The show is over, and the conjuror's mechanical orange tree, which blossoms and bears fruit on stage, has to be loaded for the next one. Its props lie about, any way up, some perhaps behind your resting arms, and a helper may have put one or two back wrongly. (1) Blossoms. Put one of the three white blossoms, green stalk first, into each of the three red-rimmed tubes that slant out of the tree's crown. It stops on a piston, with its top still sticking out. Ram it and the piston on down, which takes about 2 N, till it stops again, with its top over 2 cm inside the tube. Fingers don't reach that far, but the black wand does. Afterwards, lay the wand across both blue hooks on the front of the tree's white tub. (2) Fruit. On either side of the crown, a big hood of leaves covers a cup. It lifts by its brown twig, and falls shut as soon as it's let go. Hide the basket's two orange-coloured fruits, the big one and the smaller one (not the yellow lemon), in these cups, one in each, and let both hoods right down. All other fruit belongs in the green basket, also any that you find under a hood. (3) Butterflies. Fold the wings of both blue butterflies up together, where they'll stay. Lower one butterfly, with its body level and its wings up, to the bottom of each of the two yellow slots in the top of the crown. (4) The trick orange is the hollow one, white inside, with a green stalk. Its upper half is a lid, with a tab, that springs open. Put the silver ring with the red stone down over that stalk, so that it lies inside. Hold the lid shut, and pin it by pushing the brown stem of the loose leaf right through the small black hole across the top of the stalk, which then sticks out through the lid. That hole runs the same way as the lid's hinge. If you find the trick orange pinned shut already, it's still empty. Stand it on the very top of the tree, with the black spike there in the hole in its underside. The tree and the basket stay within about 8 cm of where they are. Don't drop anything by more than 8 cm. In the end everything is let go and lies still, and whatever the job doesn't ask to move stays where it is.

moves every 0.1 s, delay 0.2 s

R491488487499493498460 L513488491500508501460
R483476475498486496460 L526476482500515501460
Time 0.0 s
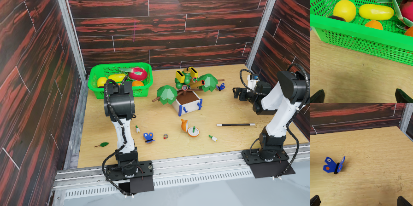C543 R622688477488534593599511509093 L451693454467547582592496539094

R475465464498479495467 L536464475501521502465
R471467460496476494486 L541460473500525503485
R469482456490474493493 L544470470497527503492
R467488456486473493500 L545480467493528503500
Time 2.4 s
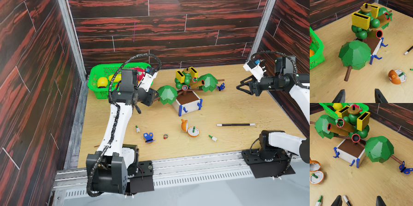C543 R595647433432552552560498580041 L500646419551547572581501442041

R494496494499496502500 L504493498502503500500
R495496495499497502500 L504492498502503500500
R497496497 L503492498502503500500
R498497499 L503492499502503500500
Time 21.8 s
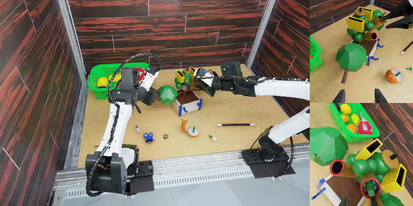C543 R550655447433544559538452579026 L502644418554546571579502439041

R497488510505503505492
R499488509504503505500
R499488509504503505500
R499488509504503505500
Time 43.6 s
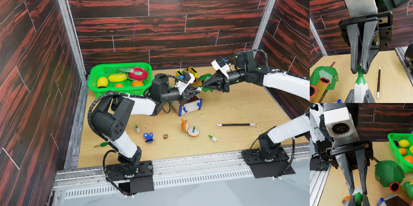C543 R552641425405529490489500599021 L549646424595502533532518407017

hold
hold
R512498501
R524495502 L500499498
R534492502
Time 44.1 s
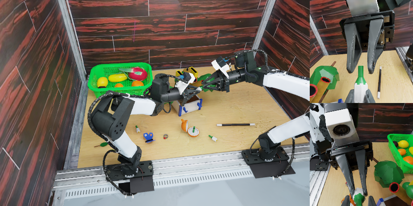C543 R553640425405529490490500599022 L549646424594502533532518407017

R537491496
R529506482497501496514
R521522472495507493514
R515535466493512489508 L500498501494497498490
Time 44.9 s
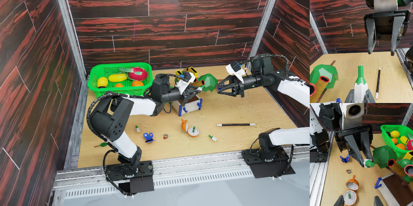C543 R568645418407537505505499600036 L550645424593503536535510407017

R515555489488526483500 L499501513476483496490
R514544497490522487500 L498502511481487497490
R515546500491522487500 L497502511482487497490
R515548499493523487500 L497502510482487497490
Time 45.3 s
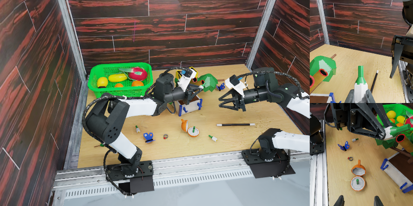C543 R570656409414549516520504598036 L551644426588508546547490412017

R514546495494520488500 L499500508484489497490
R515547497495521489500 L499499508484489496490
R516547501496523489500 L498499508484488496490
R516549498496522489500 L498500507484488496490
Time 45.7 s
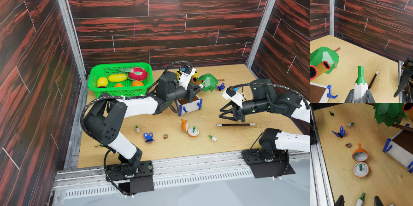C543 R573667405423559524534506594036 L551644427584513553555476420017

R517548499497524490500 L498499507484488497490
R518547501498525490500 L498499508484488497490
R518545502499525491500 L498499507484488496490
R518545503499526491500 L498501507483488496490
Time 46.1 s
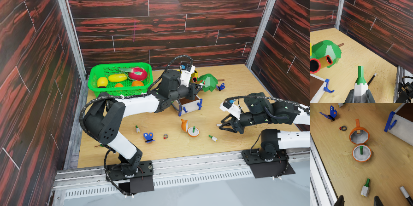C543 R575681399433569528544507590036 L551644429579519559561463430017

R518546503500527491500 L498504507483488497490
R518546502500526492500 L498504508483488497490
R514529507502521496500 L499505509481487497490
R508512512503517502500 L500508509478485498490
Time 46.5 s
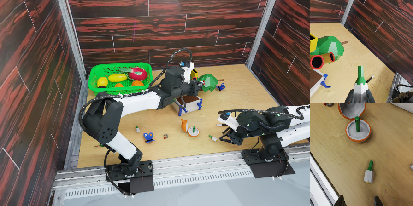C543 R579696394448579534557502582036 L551641430574525563565451443017

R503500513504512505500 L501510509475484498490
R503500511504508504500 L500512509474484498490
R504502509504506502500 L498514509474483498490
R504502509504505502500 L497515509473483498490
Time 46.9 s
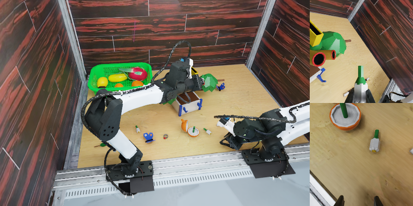C543 R580698395452579538565503576036 L552639432567534566568438462017

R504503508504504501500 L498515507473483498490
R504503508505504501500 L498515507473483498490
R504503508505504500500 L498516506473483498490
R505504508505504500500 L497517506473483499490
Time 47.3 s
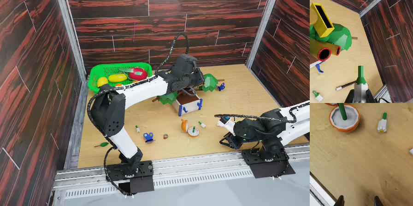C543 R579698395451578539566504575036 L553638434560546566569428488017

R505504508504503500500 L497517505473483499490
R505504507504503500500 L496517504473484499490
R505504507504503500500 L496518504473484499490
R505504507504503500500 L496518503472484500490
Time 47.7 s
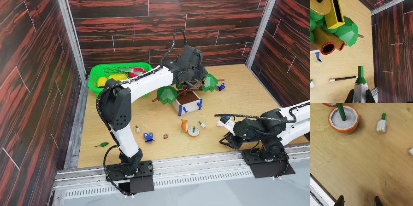C543 R579698395451578539567504575036 L554637436554558561565425514017

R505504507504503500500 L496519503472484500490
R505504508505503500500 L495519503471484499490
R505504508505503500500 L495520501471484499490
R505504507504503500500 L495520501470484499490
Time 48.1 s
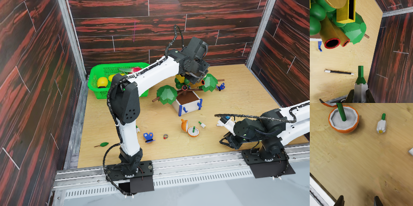C543 R579698395451578539567504575036 L555636438549568555557428539017

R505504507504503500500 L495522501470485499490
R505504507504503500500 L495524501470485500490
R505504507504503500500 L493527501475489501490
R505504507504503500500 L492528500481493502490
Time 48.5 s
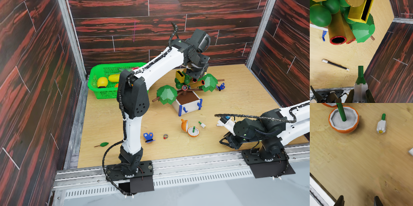C543 R579698395451578539567504574036 L555635442545577545546437562017

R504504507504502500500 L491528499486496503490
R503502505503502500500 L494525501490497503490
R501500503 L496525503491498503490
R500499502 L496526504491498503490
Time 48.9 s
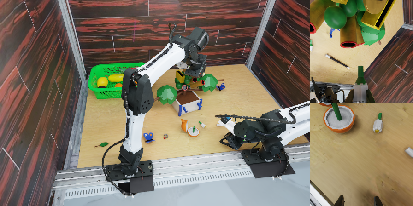C543 R580699397452577542568502573036 L553638443544581539541443571017

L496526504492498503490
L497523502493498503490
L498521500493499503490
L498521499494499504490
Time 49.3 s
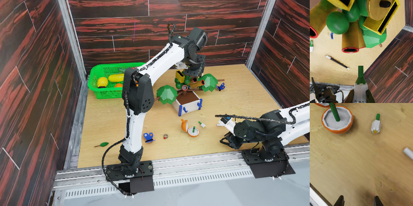C543 R580699397452577543568502573036 L553639444544582538540444573017

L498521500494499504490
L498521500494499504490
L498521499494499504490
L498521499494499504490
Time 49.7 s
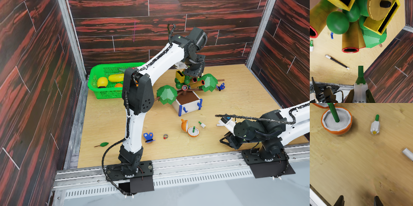C543 R580699397452577543569502573036 L553639444544582538540445573017

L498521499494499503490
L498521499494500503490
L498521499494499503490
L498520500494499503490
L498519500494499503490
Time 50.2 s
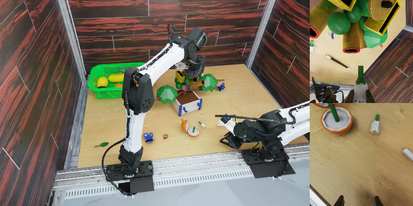C543 R580699397452577543569501573036 L553640444544582538540445573017

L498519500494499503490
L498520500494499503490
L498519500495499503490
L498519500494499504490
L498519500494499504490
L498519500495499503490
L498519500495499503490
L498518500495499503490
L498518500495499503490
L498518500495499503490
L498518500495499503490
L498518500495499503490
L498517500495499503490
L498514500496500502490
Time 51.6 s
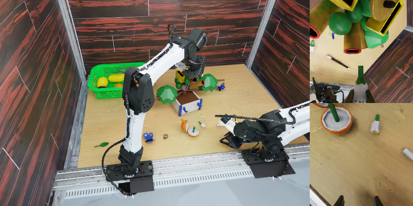C543 R580699397452577543569501573036 L553641444543583537541446574017

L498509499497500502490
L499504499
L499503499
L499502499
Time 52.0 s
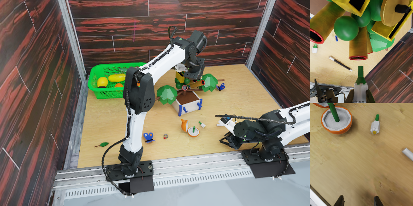C543 R580699397452577543569501573036 L553644444541584535541449575017

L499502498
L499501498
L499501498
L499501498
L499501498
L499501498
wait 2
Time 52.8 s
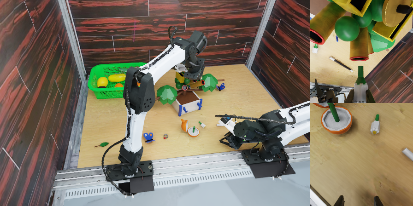C543 R580699397452577543569501573036 L552644444541585534541449576017

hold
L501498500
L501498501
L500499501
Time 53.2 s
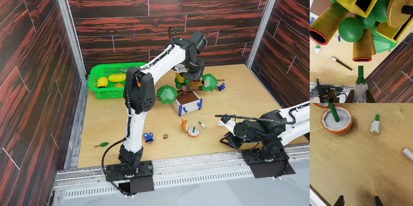C543 R580699397452577543569501573036 L552645444540585533542450576017

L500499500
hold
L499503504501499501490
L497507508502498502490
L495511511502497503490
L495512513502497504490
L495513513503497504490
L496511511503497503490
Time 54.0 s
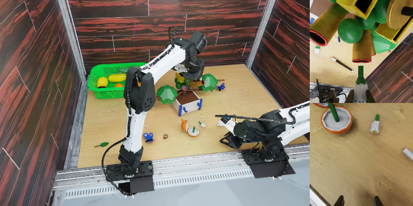C543 R580699397452577543569501573036 L552646445539586534541451577017

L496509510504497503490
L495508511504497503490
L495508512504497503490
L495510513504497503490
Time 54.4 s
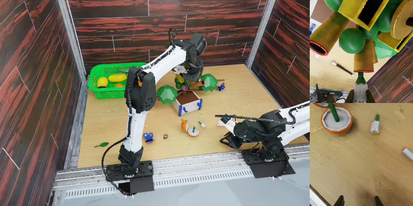C543 R580699397452577543569501573036 L551648446537586535541452577017

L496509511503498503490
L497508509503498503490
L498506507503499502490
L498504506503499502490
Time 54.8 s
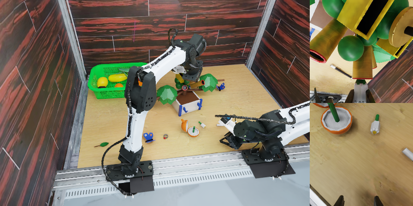C543 R580699397452577543569501573036 L551650448535587536541452577017

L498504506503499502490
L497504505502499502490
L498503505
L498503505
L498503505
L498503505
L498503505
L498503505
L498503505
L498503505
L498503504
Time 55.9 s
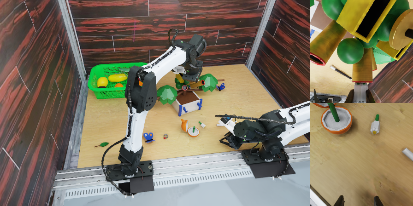C543 R580699397452577543569501573036 L550650448534587537541451577017

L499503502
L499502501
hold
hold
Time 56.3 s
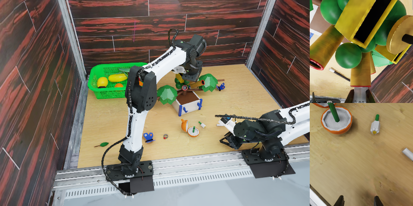C543 R580699397452577543569501573036 L550650449533586538540451577017

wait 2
R492501513502504502500 L500501499500501500514
R484501526504508504500 L501500499500501500514
R479501534506510505500 L501500499500500500511
R480500526505506505500
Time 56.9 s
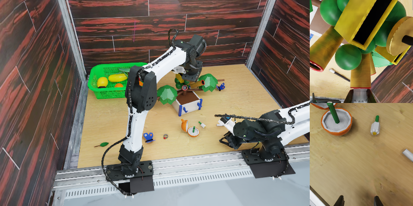C543 R579699400454576547572501569036 L550651450533586538541451577029

R479497521505504507500 L500495495
R480495519505503507500 L500491493
R482496519504504506500 L500488490
R485497518504503505500 L499486490
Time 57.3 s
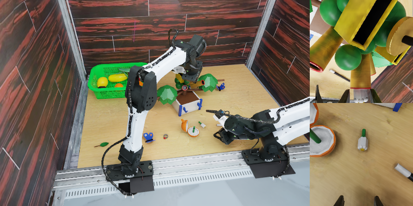C543 R574700408457572554578500562036 L550651450532586538541451577029

R487495516504503506500 L499483489
R488493513504502506500 L499482489
R488493512503502506500 L499483489
R491495512503502504500 L499484489
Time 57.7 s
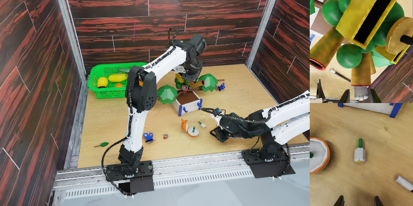C543 R571701412458571557581500559036 L549649449532587538541451577029

R492496512503503503500 L499483489
R491494511503503504500 L499483488
R492493509503502503500 L499484489
R493491508503501504500 L499485490
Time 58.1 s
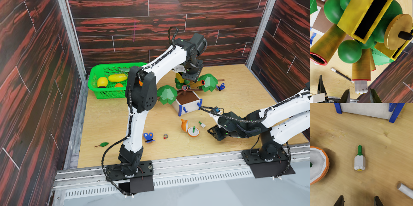C543 R570703414459570558582500558036 L549648448532587538542451577029

R494490507503501504500 L499485491
R495490507503501503500 L499485492
R496492506502501502500 L499485492
R496492506502501502500 L499485492
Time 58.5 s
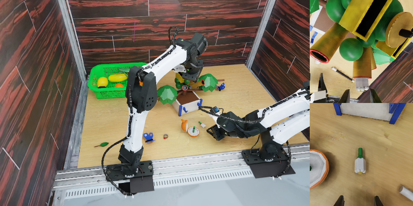C543 R569702415458569559582501557036 L549648448531587538542452577029

R496492505502501502500 L499485492
R496492505502501502500 L499485492
R496492505502501502500 L499486492
R496492505502501502500 L499486492
R496492505502501502500 L499486492
R497493505 L499486492
R498495503 L499486492
R499497502 L499486492
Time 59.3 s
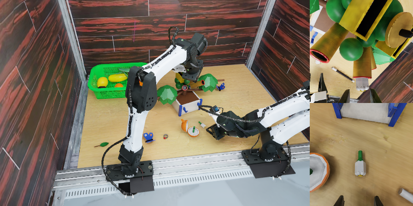C543 R569701416458568560583501556036 L549648448531587538542452577029

R499498501 L499486492
R499498501 L499485492
R499498501 L499486493
R499498501 L498487495
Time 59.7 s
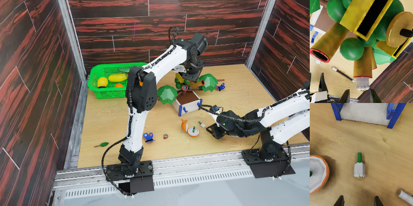C543 R569701416458568561583501556036 L550648447531588537542452577029

R499498501 L498490496
R499498501 L498491497
R499498501 L498491497
L498491497
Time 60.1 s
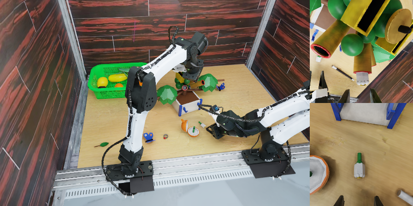C543 R569701416458568561583501556036 L550647447532587537541452577029

L499491497
L499491497
L499491497
L499491497
L499491497
L499491497
L499493498
L499497499
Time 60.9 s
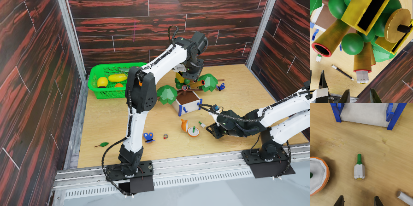C543 R568700417458567561583501556036 L549646446532587538541451577029

hold
hold
hold
R496506506
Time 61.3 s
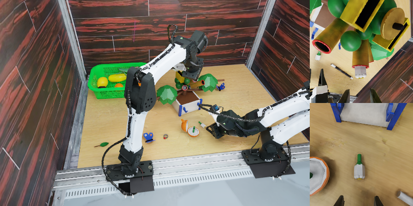C543 R568700417458567561583501556036 L549644446533586539540450577029

R493511511
R491515512
R490514509
R490507504500498502500
R491506502500498502500
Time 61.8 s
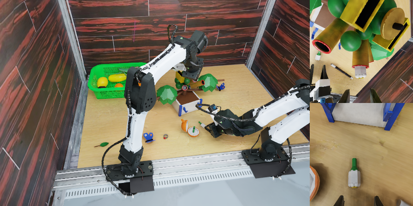C543 R567704421461568562584499554036 L549644446533586539540450577029

R493507502499498502500
R494509503
R494509503
R494509502
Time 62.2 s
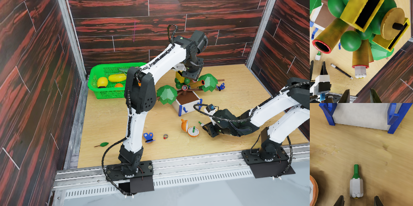C543 R565705423460566563584500554036 L549644446533586539540450577029

R494509502
R494507501
R495505499
R496503498
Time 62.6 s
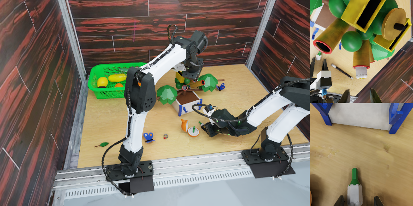C543 R565707425460567563584500554036 L549645446532587538540451577029

R498503498
R499504497
R499505497
R499505497
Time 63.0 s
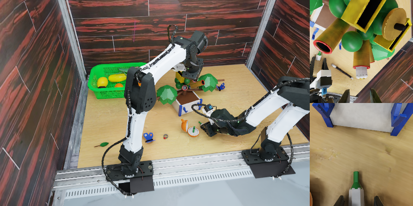C543 R564707425459566563584501554036 L549645446532587538540451577029

R499505497
R499505497
R500505496
R500505496
R500506496
R500506496
R500506497
R500506497
R500506496
R500506496
R500506496
R500506496
R500506496
R500506496
R500505497
R500503497
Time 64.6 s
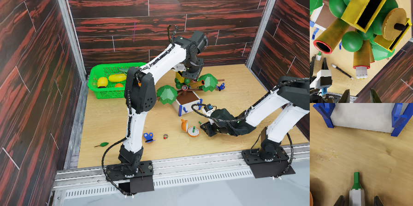C543 R564707425459566562584501554036 L549645446532587538540451577029

R500502498
R501502499
R501502499
hold
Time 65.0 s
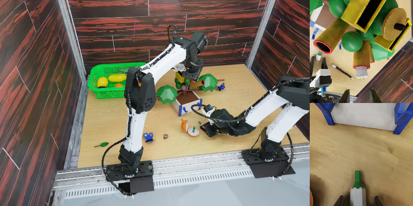C543 R563708424458567562583502555036 L549645446532587538540451577029

R501502499
R501502499
R501502499
R501501499
R501501499
R501501499
R501501499500499499472
R501501499500499499472
R501501499500500499487
R501501499500500499492
R501501499500500499492
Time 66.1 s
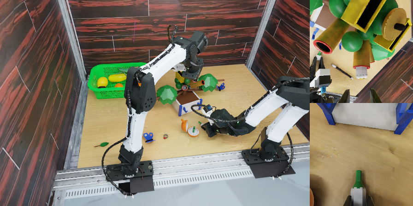C543 R563708424458567561583501555018 L549645446532587538540451577029

R502501500500500499492
R502501500
R502501500
R502501500
R502501500
hold
R501501499
hold
R501501499
hold
R502501500
R502501500
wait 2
R503486498 L489497494501503503507
R505472496 L478494489501506507507
R506458495500500498490 L468490483502508510500
R505469497 L473491487501507509500
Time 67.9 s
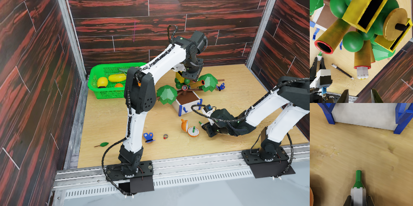C543 R564705424458567561583501556018 L548645444532587538543451576035

R515478491499499490490 L469506486501507511500
R525484487499497484490 L467521485500508514500
R528475485500497484490 L463530483500508515500
R521469495502496483490 L464525486502509514500
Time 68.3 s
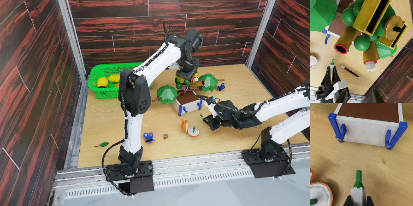C543 R565693422457567561582501557018 L540644439527589537551454573035

R516474503501495480490 L465522488504510513500
R514481508501494477490 L466520491504510512500
R512484512501493477490 L466523491504510513500
R509484512500491477490 L467524491504510513500
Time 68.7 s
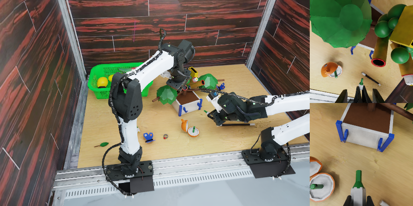C543 R567681423462570561579490561018 L528653432519592534562462568035

R506484512499491479490 L468525491504510513500
R504482512499490480490 L467525491504510513500
R505482512499489480490 L467525492504510513500
R505482512498489480490 L467525492504510513500
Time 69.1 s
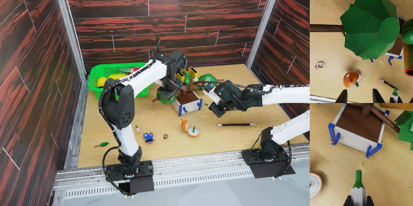C543 R567674428471575559571476566018 L518661427511593534572469562035

R506483512497489480490 L468526492504510513500
R507483512497489481490 L468527492504510513500
R508485511497489481490 L468527492503510513500
R509485511496488481490 L468528492503509514500
